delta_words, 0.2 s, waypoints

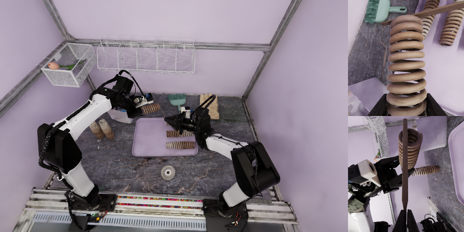R -27 603 450, -93 12 36, 6 98 -17, 5. L -167 626 524, 37 85 37, 36 24 -90, 46. Camera 824, 1 79 62, 100 -1 0

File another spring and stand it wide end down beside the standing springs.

R left 11 down 8 away 21 tipnear 1 ccw 1 close 5 L right 0 tipaway 0 close 46
